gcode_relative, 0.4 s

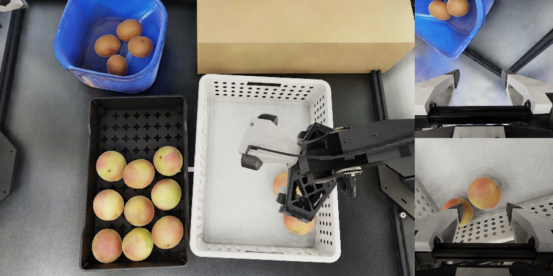R -30 -172 86, 0 1 -100, 92 -39 -1, 60. L 246 324 182, 43 -25 -87, -34 85 -41, 61. Camera -127 -1 691, 28 -3 -96, -1 -100 2

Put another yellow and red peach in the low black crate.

T1 G91 G1 X0.1 Y-0.3 Z0.1 A0.0 B0.0 C0.0 S60.8
T2 G91 G1 X0.0 Y0.0 Z0.0 A0.0 B0.0 C0.0 S60.4
